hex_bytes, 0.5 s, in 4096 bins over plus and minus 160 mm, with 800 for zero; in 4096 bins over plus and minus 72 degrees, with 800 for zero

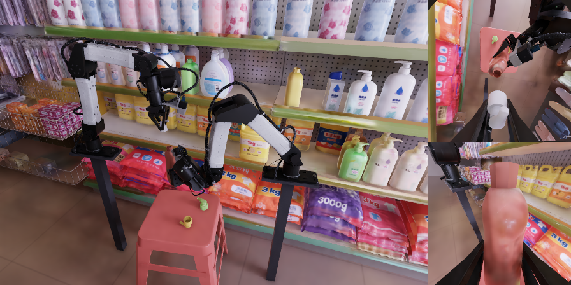R -160 636 861, -56 25 79, 81 -1 58, 53. L -200 460 902, 14 97 -20, -8 -19 -98, 29. Camera 774, 0 51 86, 100 0 0

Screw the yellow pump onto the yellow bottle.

800800800800800800DE68B17DDA1E7F37F182ECD6
